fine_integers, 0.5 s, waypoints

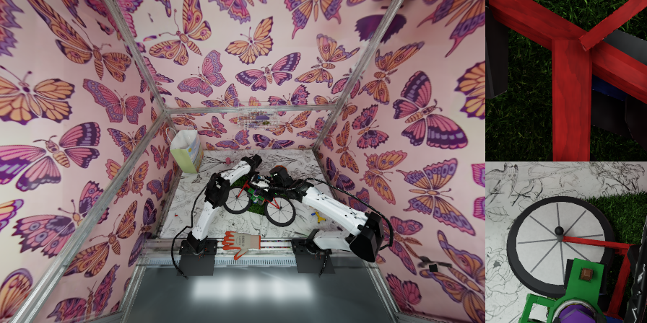R 229 -19 212, 24 68 -69, 94 -33 1, 20. L 355 -35 61, -8 -31 -95, -96 26 -1, 18. Camera -116 49 883, 64 1 -77, 0 -100 -2
22864,-1925,21245,-20663,-14674,-8899,1960,35505,-3458,6117,17393,-22822,2966,1803

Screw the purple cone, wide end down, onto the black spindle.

22084,-3562,21247,-18998,-16538,-7920,0,35511,-3436,6100,17393,-22813,2967,0
